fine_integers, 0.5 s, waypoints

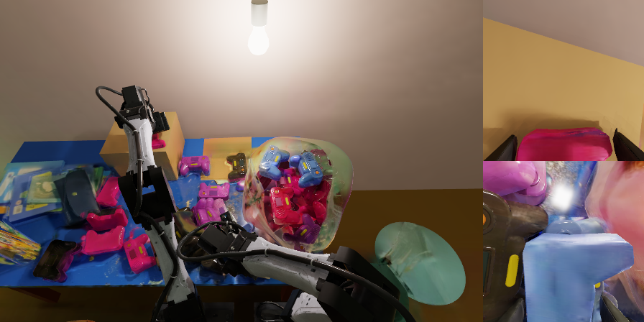R 193 3 56, 52 -10 -85, 32 -90 30, 62. L 585 335 187, 66 17 -73, 32 -94 7, 82. Camera -105 -8 817, 64 2 -77, 0 -100 -3
19259,253,5581,27722,5825,7443,6224,58501,33498,18666,-28294,-5150,-11290,8197

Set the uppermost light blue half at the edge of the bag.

19244,229,5604,27796,5821,7448,4407,58551,33610,18735,-28277,-5251,-11171,9174
